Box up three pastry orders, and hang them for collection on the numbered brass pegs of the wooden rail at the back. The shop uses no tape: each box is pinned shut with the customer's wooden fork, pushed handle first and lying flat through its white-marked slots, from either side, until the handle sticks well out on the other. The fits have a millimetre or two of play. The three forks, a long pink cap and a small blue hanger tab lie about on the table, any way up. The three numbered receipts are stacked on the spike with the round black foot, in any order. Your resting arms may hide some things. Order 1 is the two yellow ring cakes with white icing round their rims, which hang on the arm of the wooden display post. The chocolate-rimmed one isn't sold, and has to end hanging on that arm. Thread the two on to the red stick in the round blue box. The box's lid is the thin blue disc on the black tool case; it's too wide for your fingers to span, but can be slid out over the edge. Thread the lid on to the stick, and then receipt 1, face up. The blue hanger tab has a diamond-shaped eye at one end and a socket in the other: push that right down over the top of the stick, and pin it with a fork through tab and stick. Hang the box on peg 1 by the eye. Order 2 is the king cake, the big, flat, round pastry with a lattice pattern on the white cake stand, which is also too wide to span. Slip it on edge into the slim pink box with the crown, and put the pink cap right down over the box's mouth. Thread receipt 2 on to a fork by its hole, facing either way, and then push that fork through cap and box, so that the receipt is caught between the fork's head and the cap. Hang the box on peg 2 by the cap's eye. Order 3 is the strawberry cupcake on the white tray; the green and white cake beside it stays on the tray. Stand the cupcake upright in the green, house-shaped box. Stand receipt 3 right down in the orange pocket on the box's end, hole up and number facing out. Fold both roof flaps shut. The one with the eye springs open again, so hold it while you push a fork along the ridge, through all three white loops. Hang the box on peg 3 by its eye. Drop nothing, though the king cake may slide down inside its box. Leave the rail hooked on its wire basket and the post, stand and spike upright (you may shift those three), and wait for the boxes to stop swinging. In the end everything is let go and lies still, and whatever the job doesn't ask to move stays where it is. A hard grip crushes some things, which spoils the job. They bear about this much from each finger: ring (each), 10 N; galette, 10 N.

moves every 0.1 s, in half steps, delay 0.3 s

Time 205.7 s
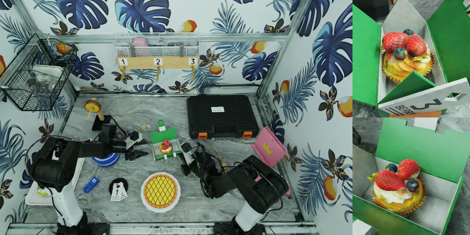C551 R499703360439535572576500565000 L462705367590540515516502401055

R491498527
R490502523500500500500
R490502523
R490500523
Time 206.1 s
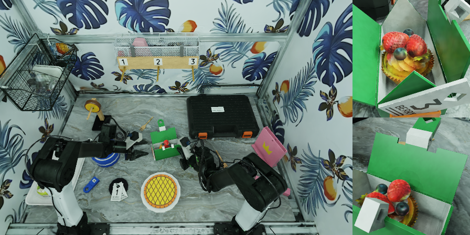C551 R498701365439534572577500564000 L462705367590540515516502401055

R491490525
R491486525
R492492522
R492494516
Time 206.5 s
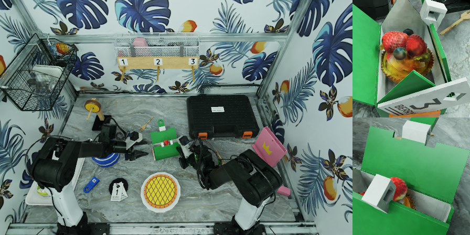C551 R497703367440535572577500564000 L462705367590541515516501401055

R493490513
R494488512
R494488512
R494488512
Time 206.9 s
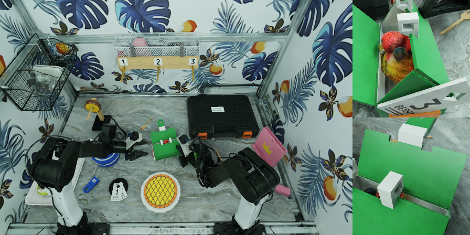C551 R497703369440535572577500564000 L462705367590541515516501401055

R494488512
R495490509
R498496504
hold
hold
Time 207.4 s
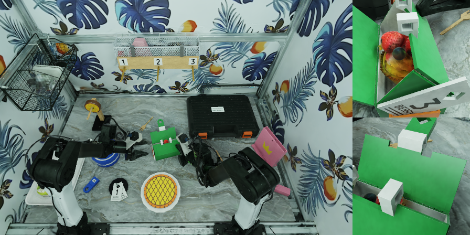C551 R496702370439533572576500564000 L462705367590541515516501401055

hold
R507502487495498497490 L498488491491500502462
R514502476489496493500 L496474485485500504462
R514478463493484498500 L498448494487488506480
R511454453501472504500 L500424510494478505500
